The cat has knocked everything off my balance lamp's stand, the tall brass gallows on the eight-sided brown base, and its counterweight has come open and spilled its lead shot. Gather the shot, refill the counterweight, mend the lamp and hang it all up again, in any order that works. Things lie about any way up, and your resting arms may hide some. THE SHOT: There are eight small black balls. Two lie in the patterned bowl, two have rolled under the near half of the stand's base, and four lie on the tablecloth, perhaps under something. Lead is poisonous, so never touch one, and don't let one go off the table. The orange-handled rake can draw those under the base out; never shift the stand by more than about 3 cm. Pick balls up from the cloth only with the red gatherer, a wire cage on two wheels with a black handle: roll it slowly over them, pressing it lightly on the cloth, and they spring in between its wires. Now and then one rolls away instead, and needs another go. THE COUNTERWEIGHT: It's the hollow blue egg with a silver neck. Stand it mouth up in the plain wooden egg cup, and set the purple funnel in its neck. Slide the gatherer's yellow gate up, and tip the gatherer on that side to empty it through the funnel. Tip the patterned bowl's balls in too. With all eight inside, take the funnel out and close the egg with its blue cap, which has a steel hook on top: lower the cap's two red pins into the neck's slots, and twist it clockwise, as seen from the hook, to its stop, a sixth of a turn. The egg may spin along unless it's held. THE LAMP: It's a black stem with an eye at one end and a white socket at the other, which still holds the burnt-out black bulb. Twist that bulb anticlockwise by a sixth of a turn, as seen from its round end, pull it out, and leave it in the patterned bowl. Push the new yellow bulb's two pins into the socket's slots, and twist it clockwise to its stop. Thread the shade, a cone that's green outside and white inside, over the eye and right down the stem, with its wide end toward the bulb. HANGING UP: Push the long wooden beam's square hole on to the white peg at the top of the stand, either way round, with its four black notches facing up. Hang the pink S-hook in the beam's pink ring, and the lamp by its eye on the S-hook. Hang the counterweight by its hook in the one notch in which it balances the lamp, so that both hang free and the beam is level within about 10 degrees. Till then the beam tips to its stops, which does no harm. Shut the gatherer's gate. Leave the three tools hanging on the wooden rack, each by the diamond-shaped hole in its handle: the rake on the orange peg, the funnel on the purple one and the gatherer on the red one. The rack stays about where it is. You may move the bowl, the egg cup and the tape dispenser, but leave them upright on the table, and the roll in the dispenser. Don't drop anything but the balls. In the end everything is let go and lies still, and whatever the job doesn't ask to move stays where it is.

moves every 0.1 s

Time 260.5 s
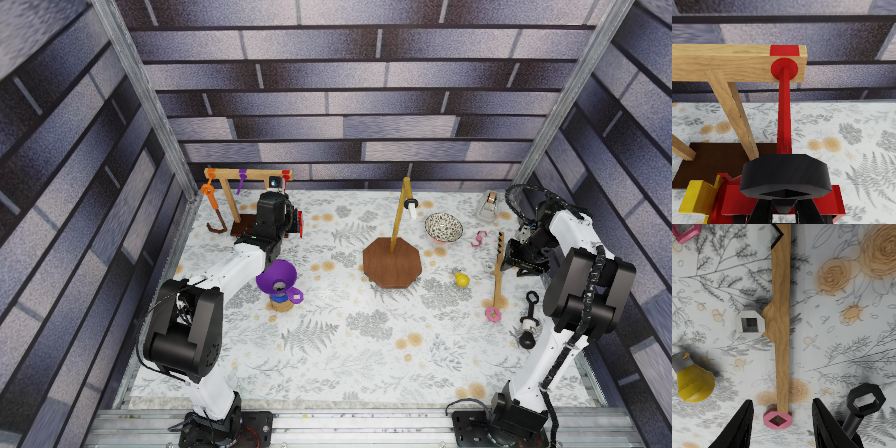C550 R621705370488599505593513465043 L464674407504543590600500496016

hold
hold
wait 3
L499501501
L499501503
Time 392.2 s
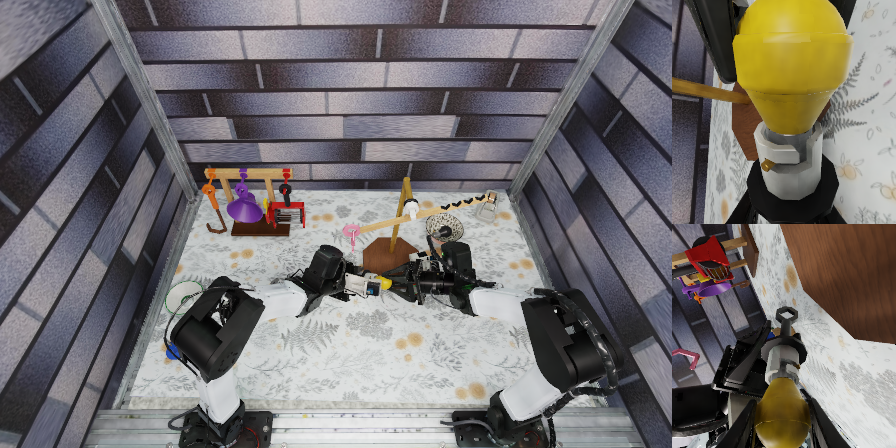C550 R531695359410536526525589462038 L518703369565557551492571431034

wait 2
L490496492499500501500
L480491483498501501500
R508494503502502494490 L466489474496496504500
R517487507506505489490 L457489471495491507500
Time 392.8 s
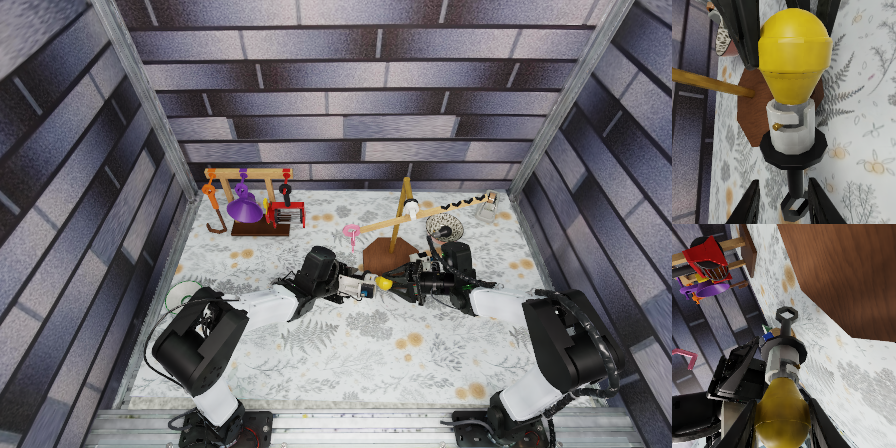C550 R531695358411538526527589462038 L512698365564557552493572431034

R527474513511507484490 L445495466494484512500
R535463521515509480490 L433503463492478516500
R535465523515509481490 L420509465492474519500
R532473519512508482490 L413512470493471520500
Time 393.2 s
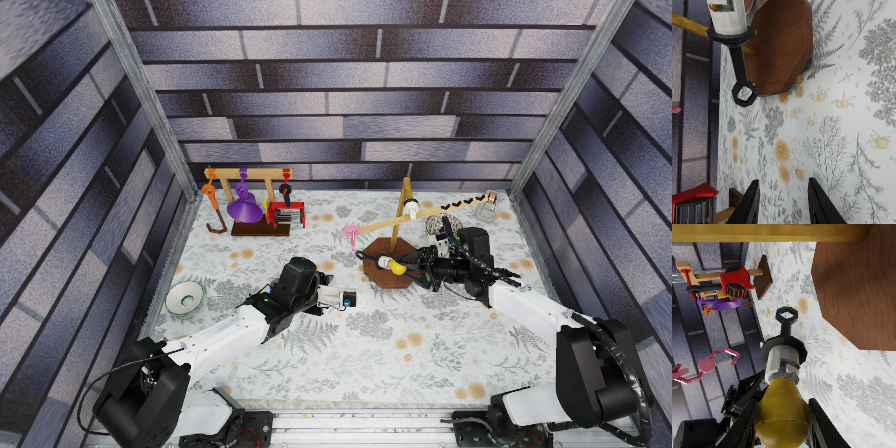C550 R540682364420545541538589475038 L495691355548562562498571430034

R524486513506506486490 L410515474494471521500
R517492510503505490490 L407517477494470521500
R510495507502503494490 L406518479494470522500
R506494506502502497490 L407517480494470522500
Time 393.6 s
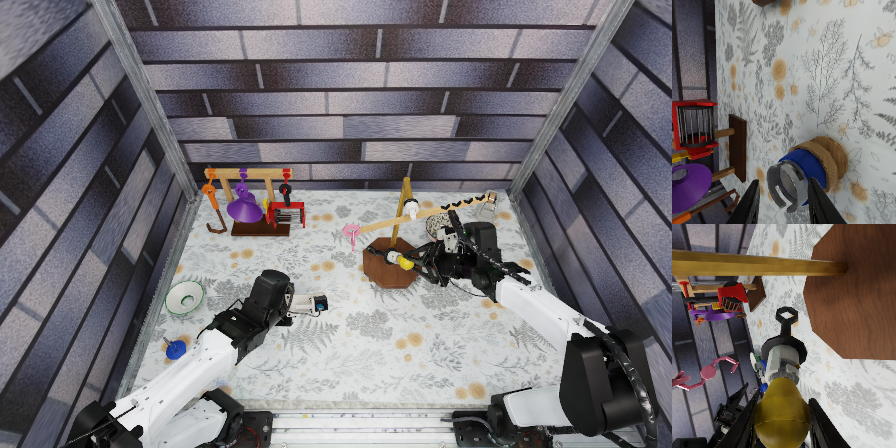C550 R544681365426551544545586475038 L469690350519567572507572431034

R505493506502501498490 L409518479493470523500
R504491507503501499490 L410517479493469523500
R503490507503501499490 L411518479492468523500
R503490508503501500490 L412519479492466523500
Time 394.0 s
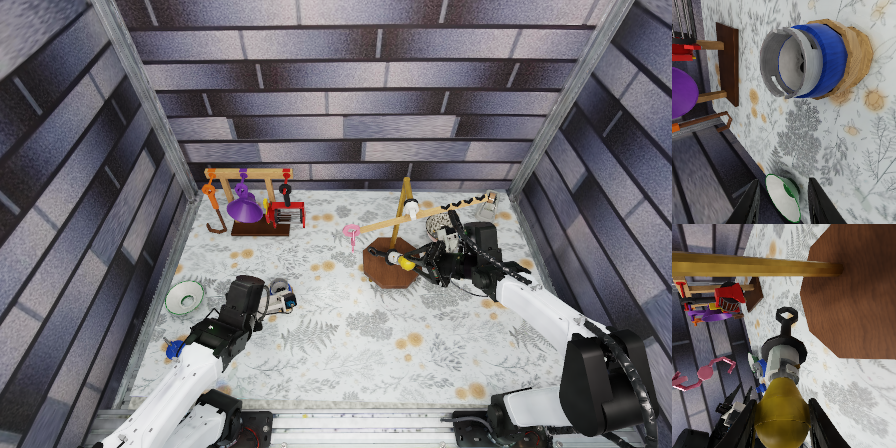C550 R545681366427552545546585475038 L442692346483569570517572433034

R502491507503501500490 L418519482493464522500
R502495504 L424518484494464522500
L434519487496465521500
L442521489498466521500
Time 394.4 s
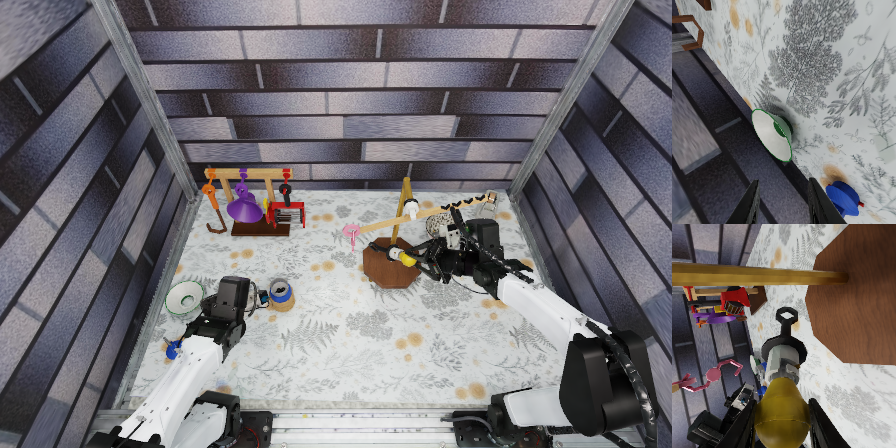C550 R545679367428551546546586477038 L421699343448567553525571435034

L456521493501473517500
L465518497504479514500
L472512502504487510500
L476510504502493508500
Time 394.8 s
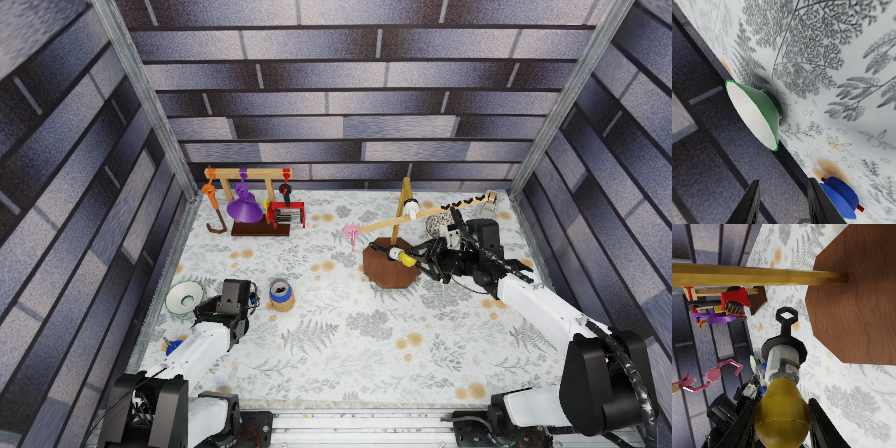C550 R546679367428551546546586477038 L411706342432561541529573438034

L483505503501496506500
L490502501500498505500
L495501498499499504500
L495502496498499504500
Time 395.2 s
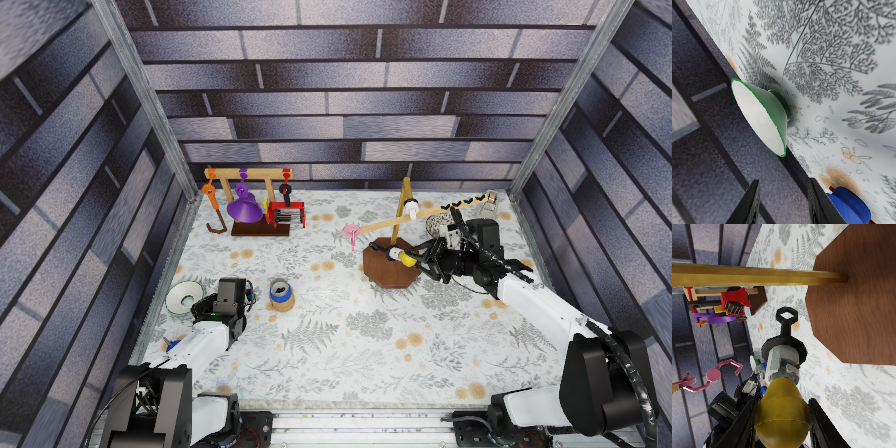C550 R546679367428551546546586477038 L409706344431559542528575441034

L495503494497499504500
L495504493497498504500
L495504494497498503500
L497502496498499502500
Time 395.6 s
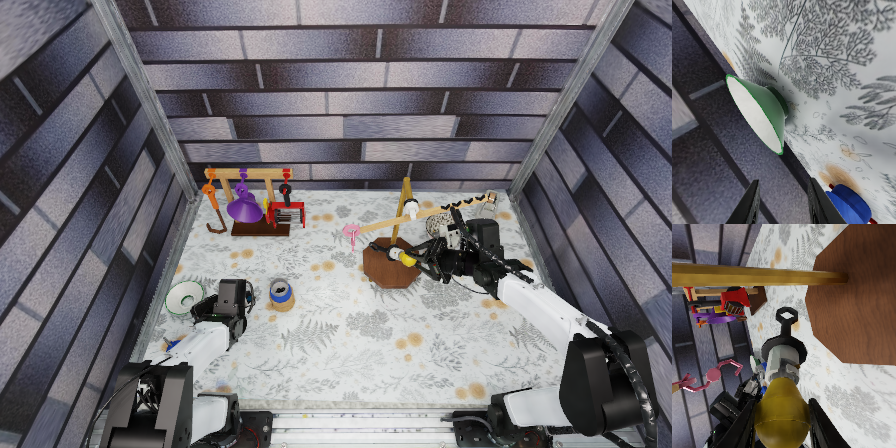C550 R546679367428551546546586477038 L408707343429558540527575439034

L498500498
hold
hold
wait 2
L494504508501501500500
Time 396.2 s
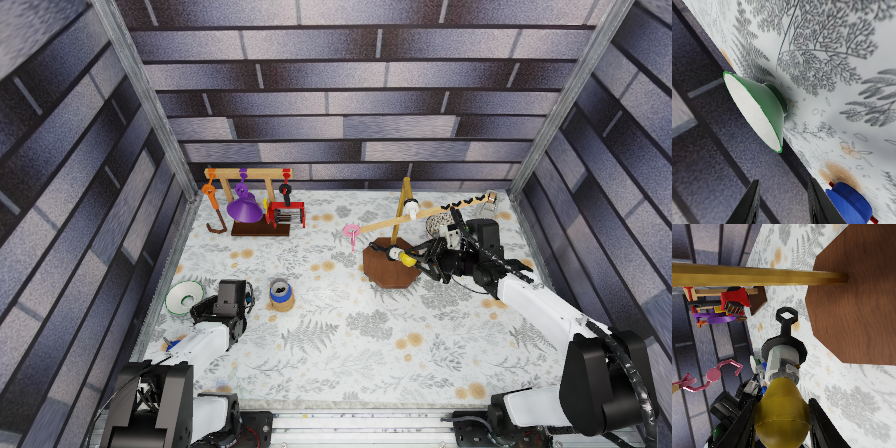C550 R546679367428551546546586477038 L407707343428557540526575439034

L487508516503503500500
L480515520502503499500
L479518523502504499500
L483515521502504498500
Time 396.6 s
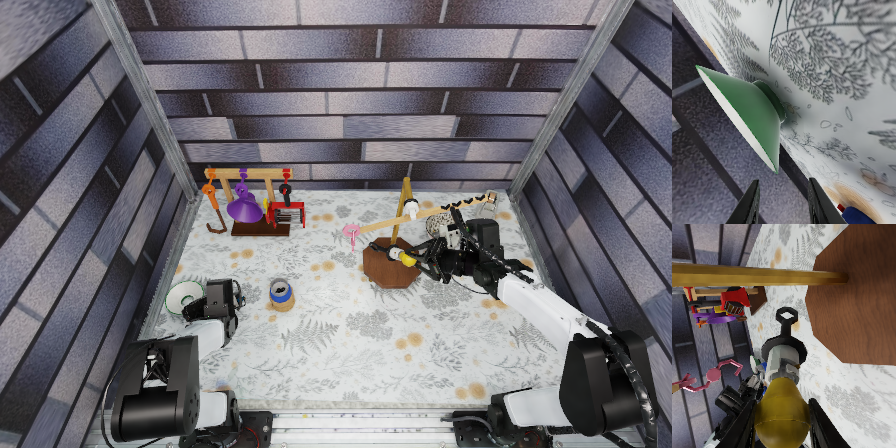C550 R546679367428551546546586477038 L399713344426557536527574438034

L488513517502504498500
L496506514503504498500
L501504512502504498500
L504502509502504498488
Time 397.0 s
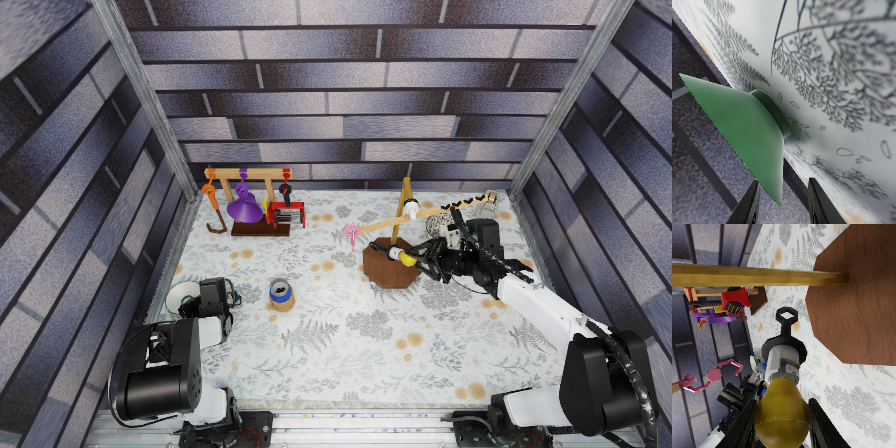C550 R546679367428551546546586477038 L396714347427557537526574439032

L503503507501503498488
L503503506501503498484
L503504505501503497490
L503502504501502498481
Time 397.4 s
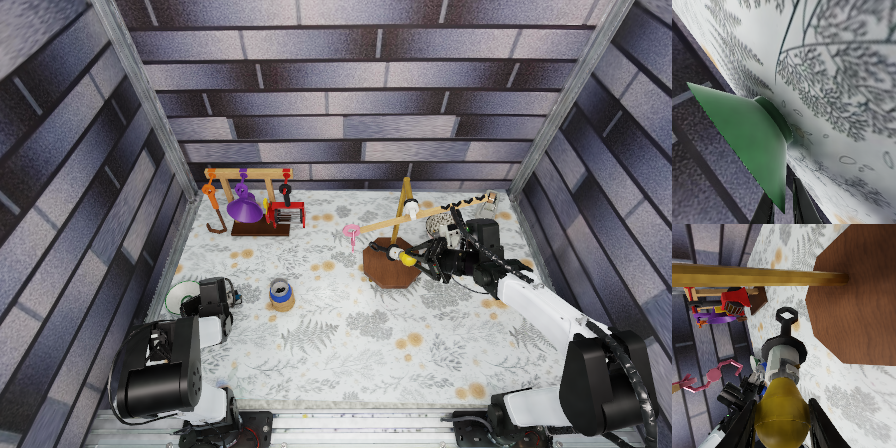C550 R546679367428551546546586477038 L397715348428557539526575439009

L502501503501501498486
L501500502
hold
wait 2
R499494488497502503490 L500487500499500500497
